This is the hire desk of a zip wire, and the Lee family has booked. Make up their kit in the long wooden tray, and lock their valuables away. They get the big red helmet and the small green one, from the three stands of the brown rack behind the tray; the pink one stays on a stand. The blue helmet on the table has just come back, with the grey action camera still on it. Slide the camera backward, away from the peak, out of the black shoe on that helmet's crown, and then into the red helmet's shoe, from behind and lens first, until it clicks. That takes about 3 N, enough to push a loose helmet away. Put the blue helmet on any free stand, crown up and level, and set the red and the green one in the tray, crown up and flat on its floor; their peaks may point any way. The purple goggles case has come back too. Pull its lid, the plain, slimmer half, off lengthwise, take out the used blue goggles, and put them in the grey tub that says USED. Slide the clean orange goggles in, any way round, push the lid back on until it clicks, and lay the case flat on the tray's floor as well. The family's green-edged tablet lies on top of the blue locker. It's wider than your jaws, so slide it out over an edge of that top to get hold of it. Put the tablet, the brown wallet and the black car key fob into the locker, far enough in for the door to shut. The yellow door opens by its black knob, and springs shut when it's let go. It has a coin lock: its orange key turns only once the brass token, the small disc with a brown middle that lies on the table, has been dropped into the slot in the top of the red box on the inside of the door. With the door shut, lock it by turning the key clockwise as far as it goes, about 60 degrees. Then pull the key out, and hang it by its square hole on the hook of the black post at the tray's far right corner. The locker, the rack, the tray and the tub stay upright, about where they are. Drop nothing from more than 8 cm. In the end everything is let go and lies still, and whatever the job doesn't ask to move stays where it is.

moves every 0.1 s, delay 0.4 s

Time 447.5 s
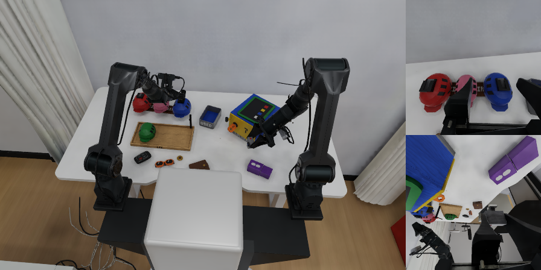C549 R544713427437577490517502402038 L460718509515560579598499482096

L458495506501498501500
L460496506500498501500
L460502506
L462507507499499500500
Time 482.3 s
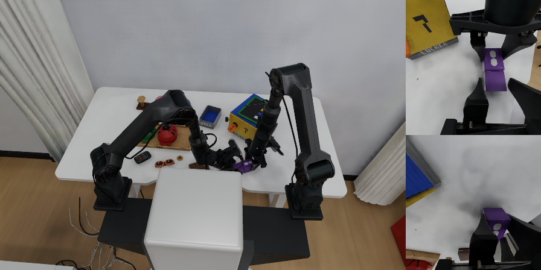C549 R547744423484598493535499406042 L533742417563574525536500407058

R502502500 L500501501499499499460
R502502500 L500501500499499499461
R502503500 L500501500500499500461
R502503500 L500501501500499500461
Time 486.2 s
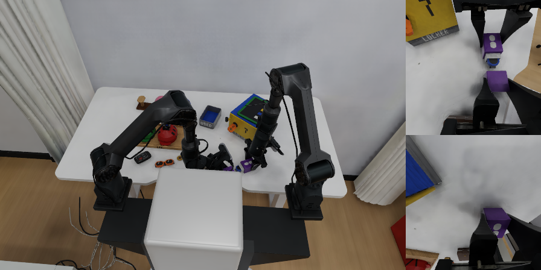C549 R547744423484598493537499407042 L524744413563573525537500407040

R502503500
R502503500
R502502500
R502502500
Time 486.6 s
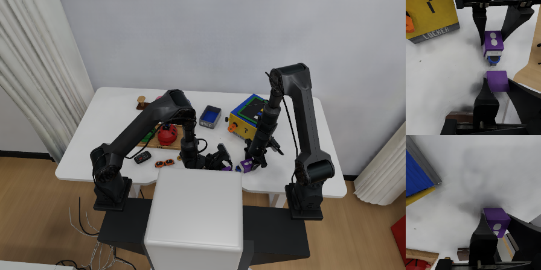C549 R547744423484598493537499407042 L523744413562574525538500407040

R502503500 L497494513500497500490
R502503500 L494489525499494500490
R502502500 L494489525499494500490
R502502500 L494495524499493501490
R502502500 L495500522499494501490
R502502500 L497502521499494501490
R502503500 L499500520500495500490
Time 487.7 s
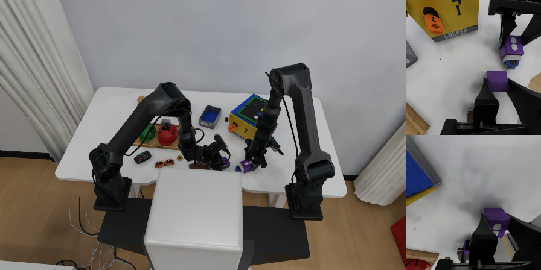C549 R547744423484598493537499407042 L519741424558575530546500411039

R502502500 L502507504499498500490
R502502500 L503510502
R502502500 L502511501
R502502500 L501509500
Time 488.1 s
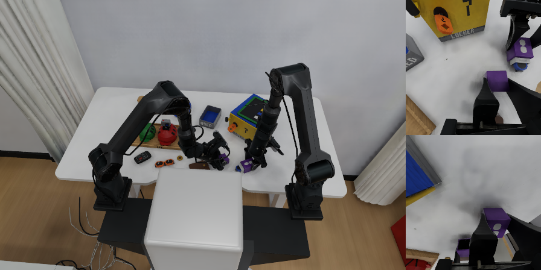C549 R547744423484598493537499407042 L518741428557576532549500413040

R502502500 L501506500
R502502500 L502505501499499500514
R502502500 L502504501499499500514
R502502500 L502504501499499500512
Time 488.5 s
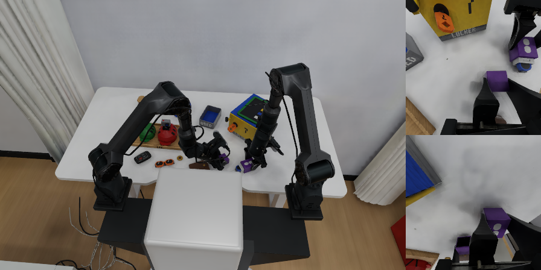C549 R547744423484598493536499407042 L518743428557576532549500413039

R502502500 L501504500
R502502500 L500503500
R502502500 L500502500
R502502500
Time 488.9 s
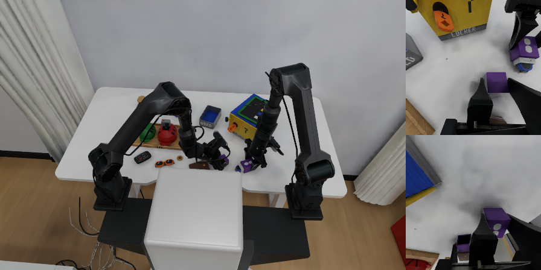C549 R547744423484598493536499407042 L519743429557576532549500413051

R502502500
R502502500
R502502500
R502502500
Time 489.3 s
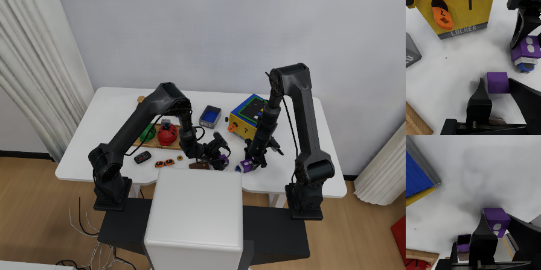C549 R547744423484598493536499407042 L519744429556576532550500413052

R502502500
R502502500
R502502500
R502502500
R502502500
R502502500
R502502500
R502502500
R502502500
R502502500 L500487500501500498500
R502502500 L500475500502500497500
R502502500 L506464489502503498489
R502502500 L512459479501506499489
R502502500 L516467469500509501494
R502502500 L515478468499508503500
R502502500 L512486471498507504500
R502502500 L509498480498505504500
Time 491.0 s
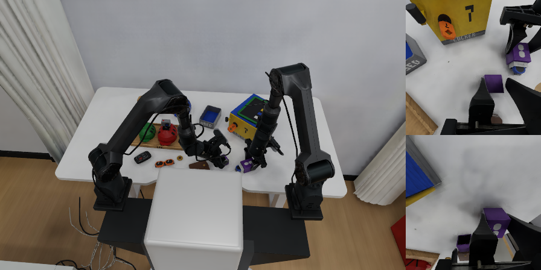C549 R547744423484598493536499407042 L520737428558575532548500413045

R502502500 L508505490498502503500
R502502500 L508507496499501502500
R502502500 L506510496499501503500
R502502500 L504510496499501503500
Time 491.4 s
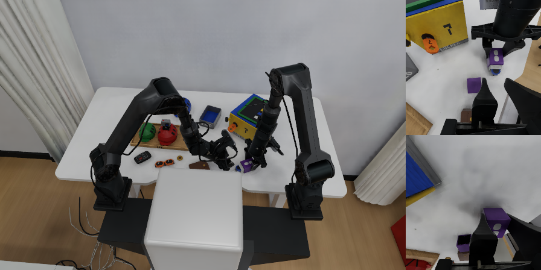C549 R547744423484598493536499407042 L525731418558577525540500408042

R502502500 L503509497
R502502500 L503508497499500502500
R502502500 L503508497499500502500
R502502500 L503507497
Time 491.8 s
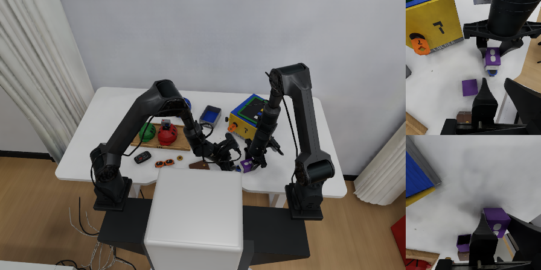C549 R547744423484598493536499407042 L527733417557579524538500408042

R502502500 L502505498
R502502500 L501502498
R502502500
R502502500
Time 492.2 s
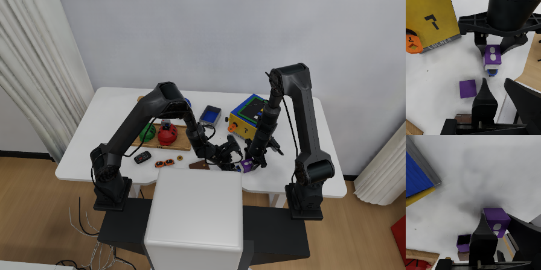C549 R547744423484598493536499407042 L528737416555581522538500407042

R502502500
R502502500
R502502500
R502502500
R502502500
R502502500
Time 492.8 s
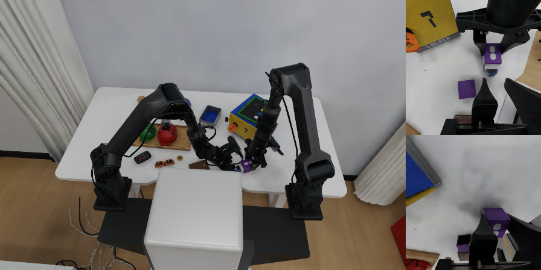C549 R547744423484598493536499407042 L528738415554581522538500407042

R502502500
R502502500
R502502500
R502502500 L504505502500500501500
R502502500 L506509503
R502502500 L507511503
R502502500 L505511502
R502502500 L504508501
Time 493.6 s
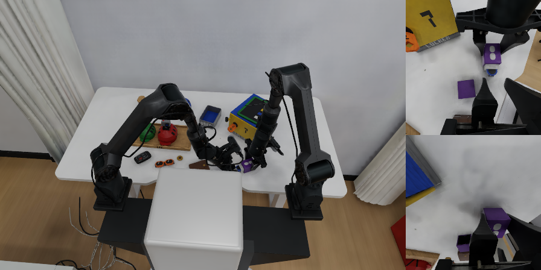C549 R547744423484598493536499407042 L529738415554581522538500408042

R502502500 L504507501
R502502500 L504507502
R502502500 L504508502
R502502500 L504508502
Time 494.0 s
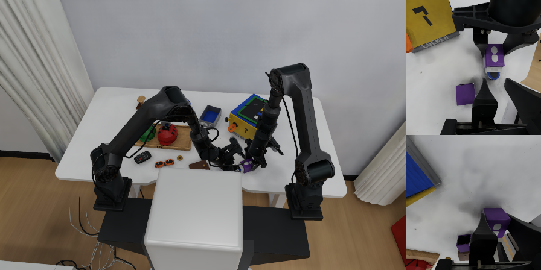C549 R547744423484598493536499407042 L531741416554581522539500408042

R502502500 L503505501
R502502500 L501503501
R502502500 L500502500500501501494
R502502500 L500501500500501501494
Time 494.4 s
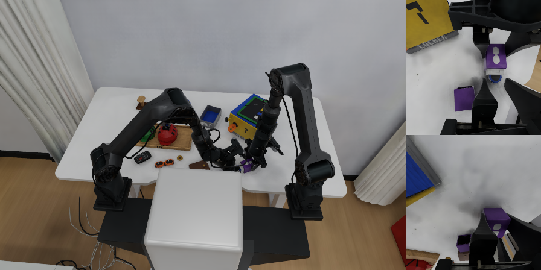C549 R547744423484598493536499407042 L532743417554581522539500408042

R502502500 L500501500500501501488
R502502500 L500501500500500501488
R502502500 L500501500500500500488
R502502500 L500501500500501500488
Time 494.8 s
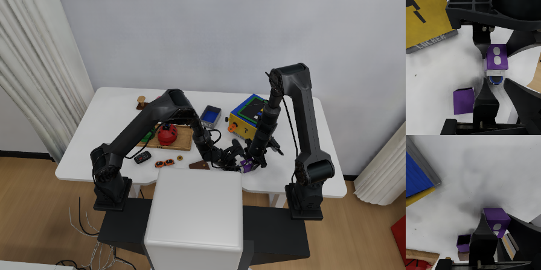C549 R547744423484598493536499407042 L533744417553582522539500408039

R502502500 L500500500500500500488
R502502500 L499501500500500500494
R502502500 L499501500500500500494
R502502500 L500500500500500500494
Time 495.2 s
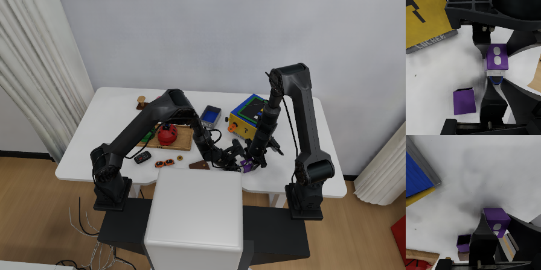C549 R547744423484598493536499407042 L533744417553582522538500408025

R502502500 L500500500500500500504
R502502500 L499500500
R502502500 L499500500
R502502500 L500500500
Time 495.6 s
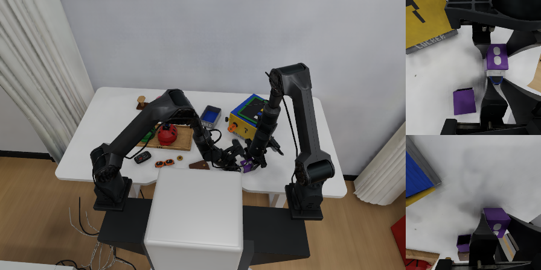C549 R547744423484598493536499407042 L533744417553582522538500408025

R502502500
R502502500
R502502500
R502502500
R502502500
R502502500
R502502500
R502502500
R502502500 L489500497
R502502500 L479500494
R502502500 L468500489
R502502500 L463499487
R502502500 L461500486
R502502500 L462499487
R502502500 L474475497500498500500
R502502500 L486451507499495498500
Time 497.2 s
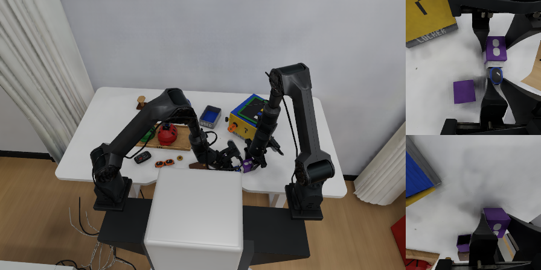C549 R547744423484598493536499407042 L527744414554581522539500408025

R502502500 L497433518500493496500
R502502500 L499428523500491495500
R502502500 L494437533498488497500
R502502500 L490447542497485498500
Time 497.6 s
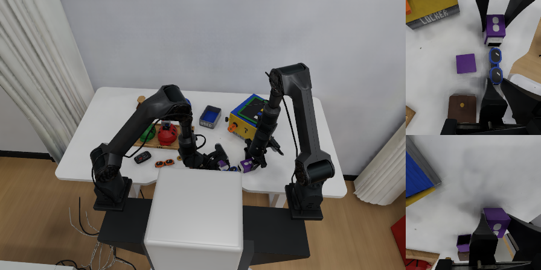C549 R547744423484598493536499407042 L515741411552583522539499408025

R502502500 L489461546497484500500
R502502500 L493470546498485500500
R502502500 L495475544498487500500
R502502500 L496481531499490499500
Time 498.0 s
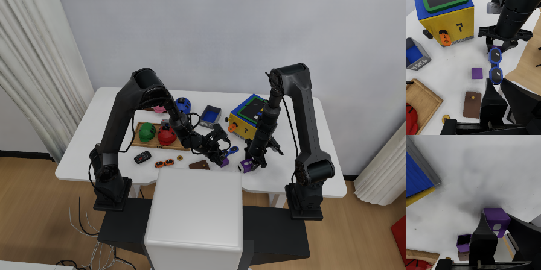C549 R547744423484598493536499407042 L515720419553580527549497413025

R502502500 L496483533498490501500
R502502500 L496484537497490503500
R502502500 L497485534497491503500
R502502500 L494489537497490502500
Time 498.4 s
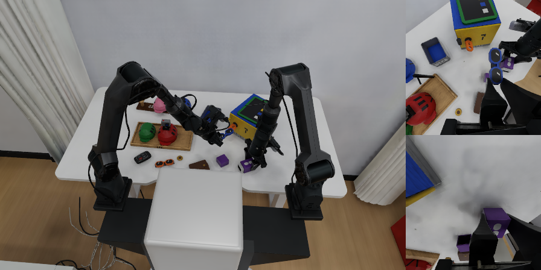C549 R547744423484598493536499407042 L513712433548582533562496421025

R502502500 L492494538497489502500
R502502500 L492494541497488502500
R502502500 L492495543497488502500
R502502500 L492495545497488502500
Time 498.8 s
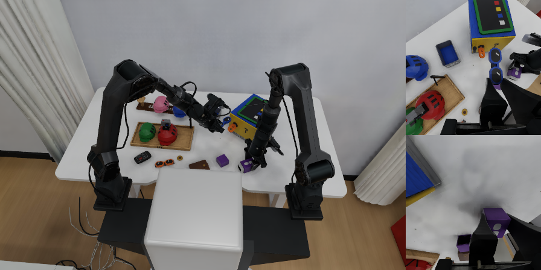C549 R547744423484598493536499407042 L512708444542583536569496428025

R502502500 L492496544497489502500
R502502500 L492500544497488502500
R502502500 L491503543497489503500
R502502500 L491505542496489503500
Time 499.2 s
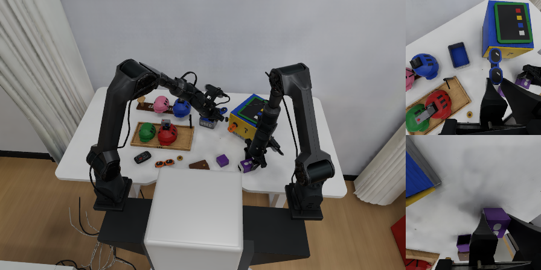C549 R547744423484598493536499407042 L510707458536585538578495437025

R502502500 L491514538495489504500
R502502500 L492522534494490505500
R502502500 L493525528494491505500
R502502500 L494517518496494504500
